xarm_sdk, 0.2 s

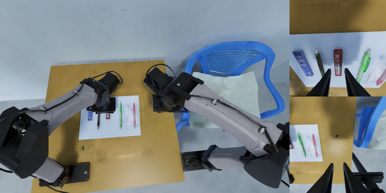R 233 -124 141, 13 -1 -99, -2 -100 1, 25. L 268 131 27, -2 2 -100, -4 -100 -2, 34. Camera 59 -4 729, 36 -8 -93, -9 -99 5
right.set_servo_cartesian([233.2, -124.1, 141.2, 179.6, -7.8, -1.1])
right.set_gripper_position(233)
left.set_servo_cartesian([268.1, 130.7, 27.0, -178.9, 1.2, -2.5])
left.set_gripper_position(317)

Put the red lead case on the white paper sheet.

right.set_servo_cartesian([233.3, -124.0, 141.3, 179.6, -7.8, -1.1])
right.set_gripper_position(235)
left.set_servo_cartesian([262.7, 167.7, 88.4, -179.4, -1.2, -2.5])
left.set_gripper_position(322)
